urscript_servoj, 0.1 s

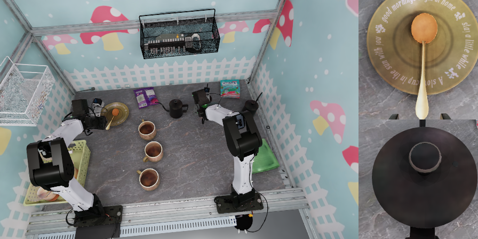R joints 16 114 74 -14 19 25, 486 -219 68, 62 -16 -77, -26 -97 -1, 17. L joints 6 101 66 -21 10 17, 440 321 93, 56 -12 -82, -24 -97 -1, 35. Camera -137 -48 933, 55 -3 -84, -8 -100 -2
servoj([0.2838, 1.9884, 1.2987, -0.2511, 0.3345, 0.4425]) # right
rq_move(208) # right
servoj([0.1002, 1.7654, 1.1496, -0.3639, 0.1829, 0.2923]) # left
rq_move(160) # left

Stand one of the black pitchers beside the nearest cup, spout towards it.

servoj([0.2824, 1.9457, 1.3647, -0.3669, 0.3322, 0.4425]) # right
rq_move(255) # right
rq_move(157) # left
